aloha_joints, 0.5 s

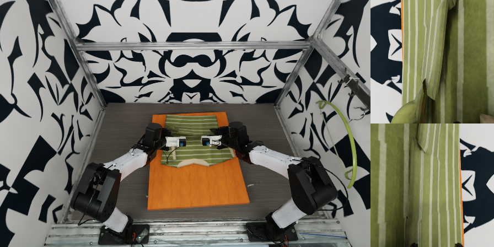R joints 25 92 52 10 -9 -76, 410 -84 146, 71 50 -50, 58 0 81, 31. L joints -22 90 50 8 7 79, 411 119 139, 73 -42 -53, -58 1 -81, 31. Camera -125 68 897, 62 -2 -78, -2 -100 1
[-0.390, 1.575, 0.872, 0.144, 0.121, 1.371, 0.33, 0.433, 1.613, 0.906, 0.179, -0.156, -1.325, 0.33]

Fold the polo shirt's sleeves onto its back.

[-0.399, 1.560, 0.865, 0.151, 0.110, 1.371, 0.35, 0.440, 1.613, 0.894, 0.195, -0.140, -1.334, 0.34]
